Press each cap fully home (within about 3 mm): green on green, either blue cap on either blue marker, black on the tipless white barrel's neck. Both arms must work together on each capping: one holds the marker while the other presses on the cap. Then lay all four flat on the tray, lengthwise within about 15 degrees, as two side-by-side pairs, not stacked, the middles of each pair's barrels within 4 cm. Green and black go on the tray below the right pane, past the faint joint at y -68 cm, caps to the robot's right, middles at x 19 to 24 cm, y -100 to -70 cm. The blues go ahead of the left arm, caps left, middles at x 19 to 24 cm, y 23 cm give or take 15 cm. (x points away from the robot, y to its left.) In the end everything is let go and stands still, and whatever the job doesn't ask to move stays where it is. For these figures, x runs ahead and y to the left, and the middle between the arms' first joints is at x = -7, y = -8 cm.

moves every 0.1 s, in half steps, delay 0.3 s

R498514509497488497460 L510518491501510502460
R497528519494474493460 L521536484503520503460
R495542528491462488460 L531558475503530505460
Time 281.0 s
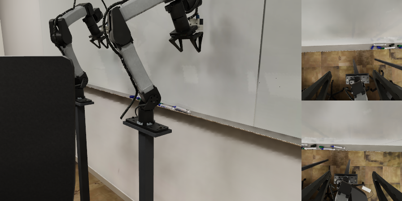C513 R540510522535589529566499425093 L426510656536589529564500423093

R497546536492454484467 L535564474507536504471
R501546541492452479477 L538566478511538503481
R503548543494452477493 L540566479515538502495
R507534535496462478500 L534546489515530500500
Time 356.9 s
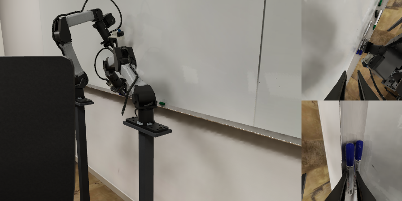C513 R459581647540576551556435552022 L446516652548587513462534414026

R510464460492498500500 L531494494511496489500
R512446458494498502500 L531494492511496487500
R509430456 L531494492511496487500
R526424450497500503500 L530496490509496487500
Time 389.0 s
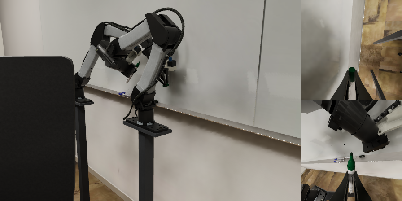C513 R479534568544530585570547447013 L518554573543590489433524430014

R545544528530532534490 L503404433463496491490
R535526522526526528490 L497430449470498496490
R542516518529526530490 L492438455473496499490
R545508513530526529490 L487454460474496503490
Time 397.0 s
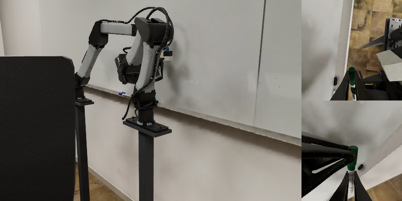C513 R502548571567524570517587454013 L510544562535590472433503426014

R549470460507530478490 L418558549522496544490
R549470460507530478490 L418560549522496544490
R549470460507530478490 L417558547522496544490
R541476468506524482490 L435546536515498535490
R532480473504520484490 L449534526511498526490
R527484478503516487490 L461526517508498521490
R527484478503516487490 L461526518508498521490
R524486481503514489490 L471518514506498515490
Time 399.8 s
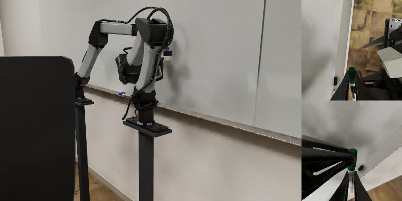C513 R503547570568523570517588455013 L510543562535589472433503426014

R501506498
R501506498
R501506498
R501506498
R501506498
R501506498
R499506498
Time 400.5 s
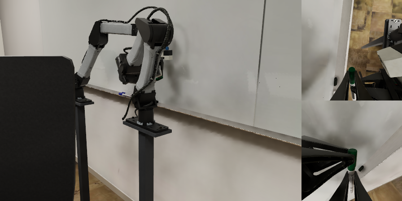C513 R503547570568522570517588455013 L510543562535589472433503426014

R499506498
R499506498
R500506500
R500506500
R500502500 L499498498500500500523
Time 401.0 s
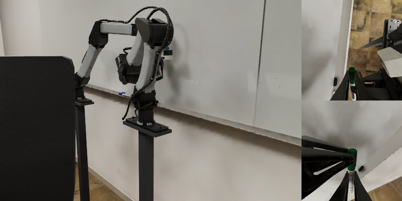C513 R503547570569522569518588455013 L510543561535589471433502426014

R500500500 L501498498500500500523
L502496499500500500519
R495492505 L511496501501498496500
R494490508507498504490 L510488506502498493500
R494488508507498504490 L507482511502496493500
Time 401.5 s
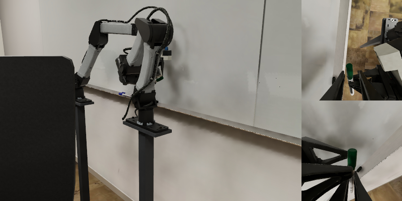C513 R504548569569523568519586452013 L508543561532590470432500427035

R507492504503502503490 L502466516504496493500
R523496500499506502490 L497450521504496491500
R543502491492512502490 L495444528504496491490
R556508483486514502490 L490448534506496490490
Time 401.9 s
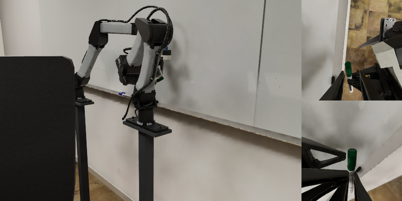C513 R504549569570523568519585452013 L507542561530590469432498427036

R568514474480516501490 L489462538508496492494
R571520471474516503490 L496472540510496491500
R550520477476510502490 L504482538512496491500
R547524473474508505490 L507492542514494490500
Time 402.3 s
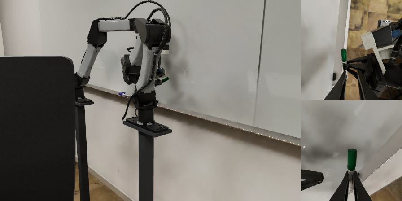C513 R513549567576525560513584448013 L505536562531590469431499427026

R550524468473510509490 L510498545516494490500
R551520468475510509490 L510498545515494488500
R552520461474512513490 L511502549517492487500
R551520460475510515490 L513506550519492487500
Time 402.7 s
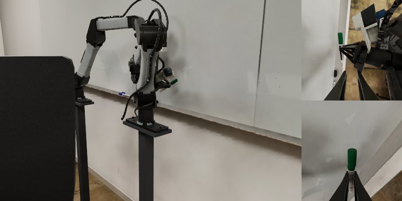C513 R524552562581532548506578438013 L503533564531590470431500428026

R550516462477512516490 L517506547519492485500
R548512461478512518490 L521508548518492483500
R545510459479510522490 L522508550520494482500
R542506462481510522490 L523506548520494480500
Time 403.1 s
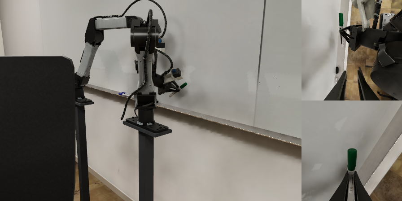C513 R535556553585542533493570429013 L501534568532591474431503428026

R541504458484510525490 L523508550522494480500
R540504456485510529490 L522514550522494480500
R535502460488508526490 L521512548520492480500
R532500458491506529490 L522514550522492480500
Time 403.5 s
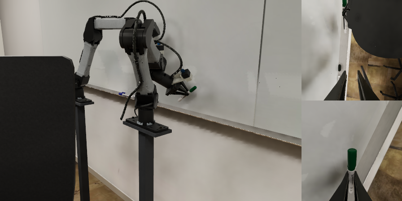C513 R544559543583553517477561424013 L500537572533592479431509428026

R531502454492504531490 L522516552524494479500
R526496466495502528490 L522512550522494480500
R525498462498500532490 L520516553524494479500
R524502458499500535490 L519520555525492479500
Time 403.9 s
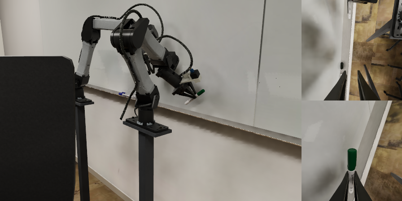C513 R551560533576564503460551424013 L499540576536592485431515429026

R520500468501498529490 L520514551524492481500
R520500468506496531490 L520518553524494481500
R522498467509494535490 L519522555525494479500
R536494455515498535490 L511532563530494480500
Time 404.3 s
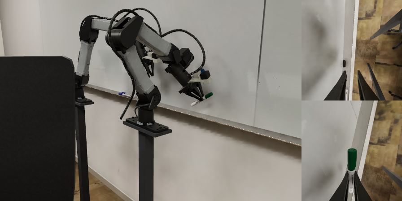C513 R556561523567574495447543427013 L498544580538592491431521430026

R540490456519494534490 L509532566532492479500
R545490465524488529490 L511528563532492479500
R552488470529486525490 L511526563532492479500
R539488492524484514490 L516512554526492481500
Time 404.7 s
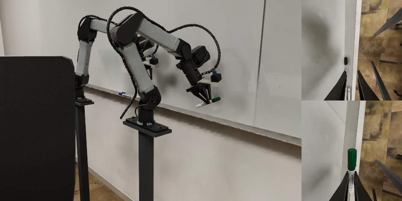C513 R562562511550586491432532434013 L496551585540592499431529433026

R546488494525482508490 L516512552524492481500
R551488491524482506490 L516512552524492481500
R555486488523486502490 L511514551523492484500
R564486477522488498490 L509514551523492486500
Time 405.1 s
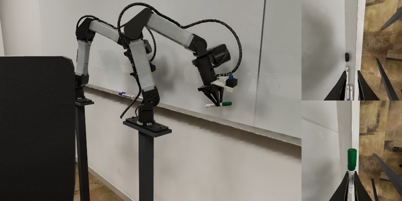C513 R569562501538593499426529439013 L494557590542590509432538437026

R567486478524486496490 L509512551523492486500
R569488480521486494490 L507512550523492486500
R571492473521488492490 L507512550523492486500
R571494473520486491490 L508514547522492488500
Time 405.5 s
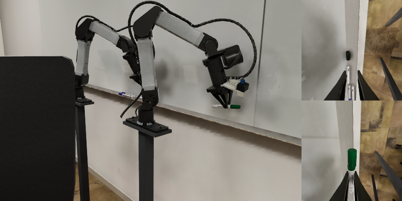C513 R576563496533594508426531441013 L493561594543589514432543440026

R573494472520488489490 L510512547522492488500
R574498468517488487490 L510512547522490488500
R576500466517488485490 L510516547520490491500
R573498470516488483490 L509516543521492492500
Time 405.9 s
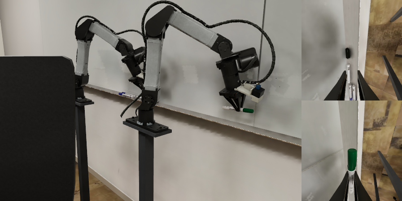C513 R586564488533593516426536443013 L492564597544588519432546443026

R573500470514488482490 L513520542519492495500
R570500475513486480490 L515524540519492495500
R569498478511488480490 L513530540518492497500
R553494488510488483490 L510528537518492497500
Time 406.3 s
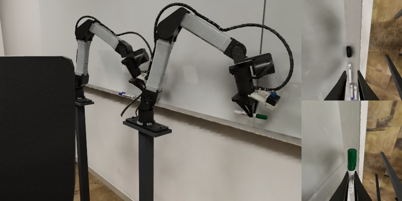C513 R594567481534592521427540445013 L492566599545587523433549444026

R548492494508490483490 L513526534516492500500
R545492497506490484490 L514524531514492498500
R548494494506490484490 L518524530514492498500
R544496493506492484490 L522516529514492496500
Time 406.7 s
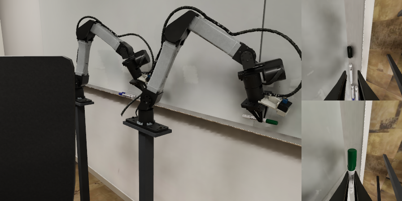C513 R601570476537589526430545445013 L493567601544586525433550445026

R540494494506492484490 L526510526513492494500
R535490499507492486490 L523504525513492493500
R536490503507492486490 L523506525511492495500
R536492505507492486490 L524510527511492495500
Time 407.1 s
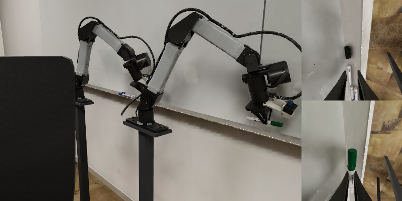C513 R604572474538588527431547444013 L493571602541587526432549446026

R536496505507492488490 L524514529512492497500
R535496505505492488490 L520516530512492497500
R532492504505492488490 L517512526512494497500
R526488505505492488490 L517506525511494495500
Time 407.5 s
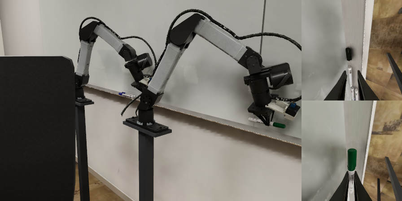C513 R606573473539587529433549444013 L495571602541587527432549446026

R524486506505492488490 L516504523511494495500
R522486507505494488490 L514504523511494495500
R522488507505494488490 L514506523511494495500
R520490505504496491490 L512504522511494495500
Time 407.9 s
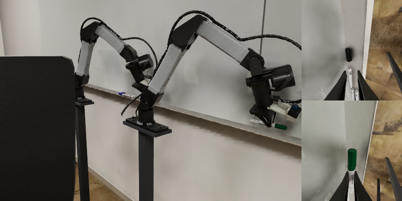C513 R607574473540587529433549444013 L495572602540587527432549446026

R513492503502496493490 L508500516507496496500
R507496502 L506498509505498497500
L503498503
hold
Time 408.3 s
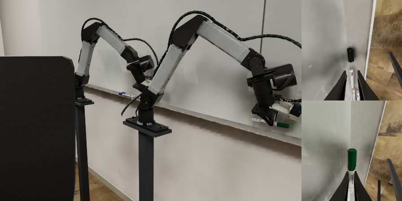C513 R610572473542585532436553444013 L497573604541586531433551446026

hold
hold
hold
hold
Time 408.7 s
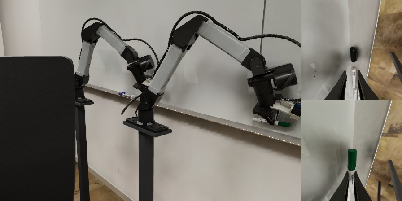C513 R610572474543584532438554443013 L497573605542585533434553446026

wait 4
R498514494501502504490 L507512496496492499491
R499526490502502506490 L517522493491484498491
R507536488502502508490 L532532487494484502495
R513538488502502506490 L545532482495488505500
R516530490 L537526490497492505500
R514522492501502502490 L518522499499494502500
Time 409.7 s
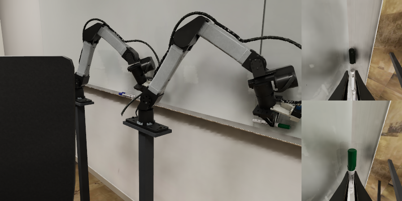C513 R610574473542585533437553444013 L498575605540585533435552444017

R514514492 L496524507499496504500
R514512492501502502490 L489528511499496504500
R511510493 L484534510499496504500
R509510494 L480540511500496506500
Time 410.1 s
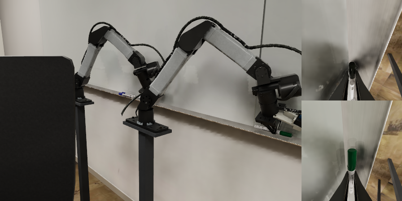C513 R612580472540585534435552445013 L504580603537587534435550443017

R501506498 L478540510500496506491
R499504498 L478538510500496506491
R488502503501502504514 L475536509500496508494
R479500508501500504512 L474532505498496509494
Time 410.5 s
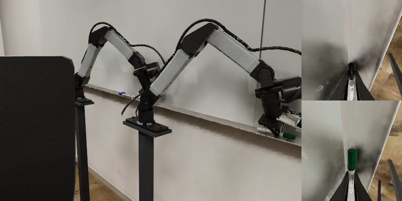C513 R614582471540585534435552445013 L504581603537586534436550443016

R475500509502502506509 L481518497492496510494
R467504507499502511500 L489502489484496510490
R463498508499502511500 L484508486480496518490
R459492509499502511500 L479512483477496523490
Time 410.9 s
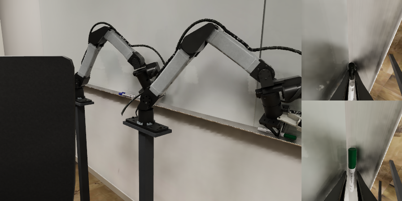C513 R615581472541584535436554445024 L504581603538586535436552443014

R452478513498502509500 L475516482478496525490
R452464515497502505500 L469516483478498526490
R450446515496502501500 L469518485483498521514
R456432514495502495500 L471518491486498518511
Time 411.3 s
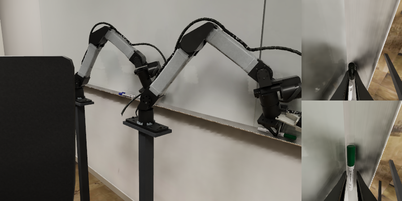C513 R613581472541584535436554445023 L503581602533590529434544439014

R469442508495502495500 L475522492491498515508
R479462506 L481520497493496512500
R484484502 L483522498495496512500
R482494503 L483524498495496512500
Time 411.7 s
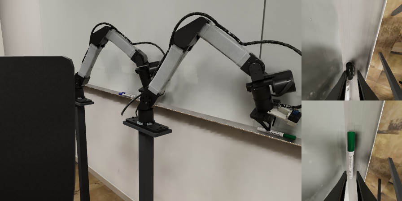C513 R608575474541585534436553445023 L502581600528593524431536437025

R482494503 L483526498495496512492
R484494502 L482528496495496512492
R486490504 L483526498497496511479
R494488502 L482526501497496511482
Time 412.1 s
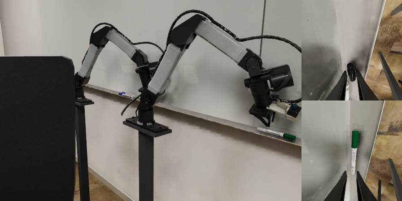C513 R607573474542584533437554444023 L501582600526594524431535437023

R498490501 L482526501497496511483
L482526501497498511483
L482526501497498511483
L484520500496498509490
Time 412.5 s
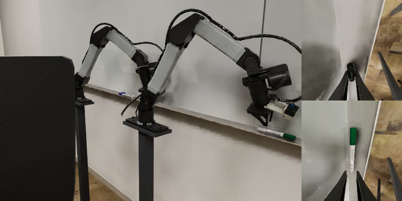C513 R605572475541585533436553444023 L501582600526594523431535437018

L484516500496498507490
L484502500495498503490
L482490501494498502490
L470482504494498502490
L462476506494498502490
L466474505494498500490
L478466504495498497490
L488460501494498493490
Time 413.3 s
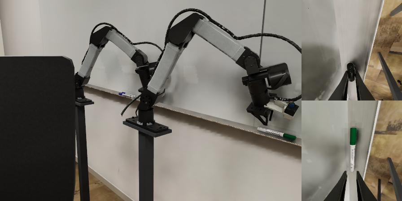C513 R605572475542585532436553444023 L501582600526594523431535436018

L492456502494498491490
L492452502496498491490
L494454502496498491490
L492456502496498491490
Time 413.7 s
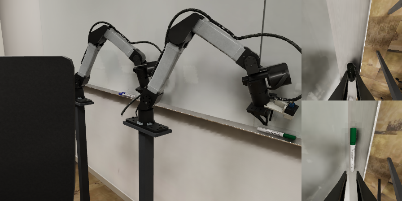C513 R605572475542585532436553444023 L497581601524594522430533436018

L492462502496498491490
L492466502496498493490
L494470502496498493490
L496474501497498495490
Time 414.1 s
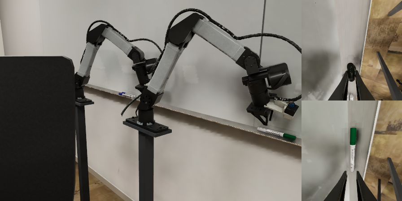C513 R605572475542585532436553444023 L497578601527594521431534436018

L496474501497498495490
L496474501497498495490
L496476501497498495490
L496486501
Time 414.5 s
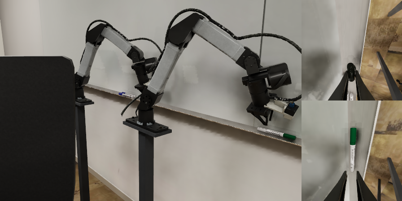C513 R605572475542585532436553444023 L496577601527594521431534436018

L498496501
L498504501
L498506501
L500506500
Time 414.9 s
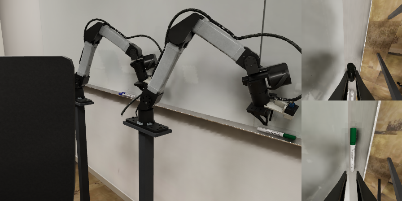C513 R605572475542585532436553444023 L496573601530593520433536435018

L500504500
L500504500
L500504500
L500504500
L500504500
L500504500
hold
L500504500
hold
L500504500
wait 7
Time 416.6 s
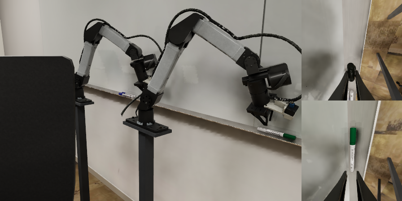C513 R605572475541585532435553445023 L496573601530593520433535435018

hold
R484492510494492502507 L497492497498498499490
R468486521488484503507 L492486494
R445482533481476507500 L485478491495496497490
R424476543478470510500 L480472489495494497490
R415470547474464513487 L479464491493492496490
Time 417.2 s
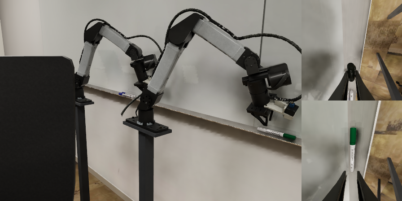C513 R605572475541585532436552444028 L496573601529593520433535434017

R410474544474462513487 L481452492492490494490
R423484531478470512493 L485454491494494491490
R415494531479470516500 L486456493494492491490
R411494532480468518500 L484458496494492493490
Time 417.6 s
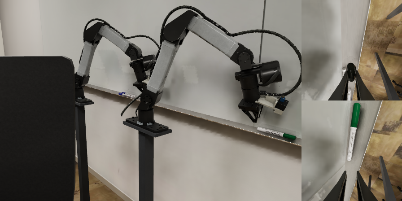C513 R596570481533590530443544431021 L494573601527594520435533431018

R415492531481470515500 L484460496494492493490
R412490534481468515500 L483458498494490491490
R407490533480466518500 L484456500494488491490
R409492532482468517500 L484458502494488491490
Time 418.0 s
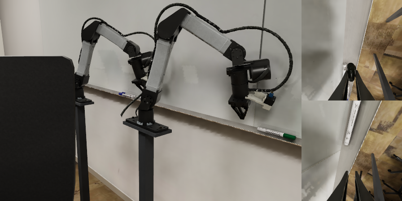C513 R585570487522594527451534420017 L492570602528594519439533428018

R405494531482468519500 L485456504494488491490
R400494530482466519500 L483456505494488491490
R408494526484468517500 L483458505494488491490
R406492529484466517500 L483456507494486491490
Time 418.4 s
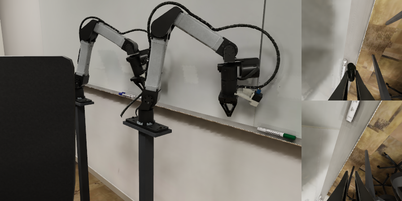C513 R575570492513596523462526411017 L491567602529594519444533424017

R402494530484464519500 L482456509494486491490
R411494523486468516500 L482460511494486491490
R407496524486466518500 L481458513493486489490
R403496524484462517500 L479456514493484489490
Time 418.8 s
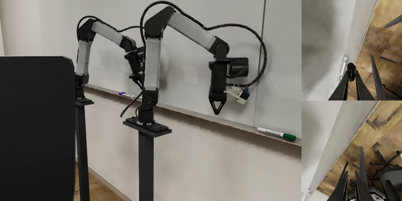C513 R563570498502598517477517404017 L489563602530593519449532420017

R414496519486468516500 L482460511494488491490
R410494518486464516500 L482458511493486489490
R407496516484462517500 L479458514493486489490
R420498511487468514500 L480464511494488491490
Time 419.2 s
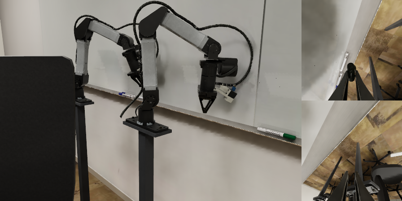C513 R553570503494599512492512401017 L486560604532593518455532417017

R418496511487464514500 L478458512494488491490
R420496509485462514500 L478456510491486490490
R410498513483454513500 L473454513491484488490
R409498516483450513500 L469452514491482488490
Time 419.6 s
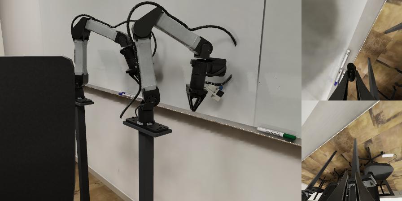C513 R542570509487599505512507401017 L484556606533593518461531413017

R416498512482450511500 L469452514491482488490
R426496509482452511500 L468454513489484489490
R432496510482452509500 L466456513489484489490
R438496508483452507500 L466458513489484489490
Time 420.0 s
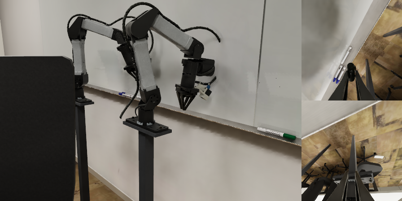C513 R531570514483599496537503407017 L481550607536592517470529409017

R443496511484452502500 L466458511488484487490
R447496512486452502500 L466458511488482487490
R453496517487452499500 L464460512489482489490
R458496519487454497500 L466460511486482487490
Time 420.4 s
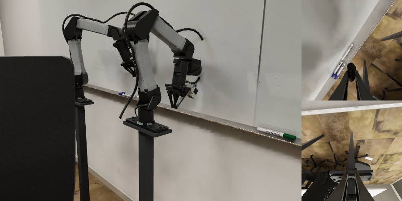C513 R523570521484598486562499421017 L477545609539591516478526406017

R463494531488454495500 L464462512486482487490
R469494539492456494500 L463464510486484487490
R476490556497456490500 L463462510488484487490
R480490567503458489500 L465464509489484489490
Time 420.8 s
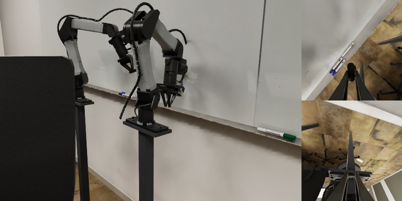C513 R516570526489598481580497440017 L473541610542590514486521403017

R488492549504472491500 L473474507491488490490
R490494550506474490500 L473478507492488492490
R486494555505472488500 L473478507492488492490
R486494557505472488500 L475476509492488492490
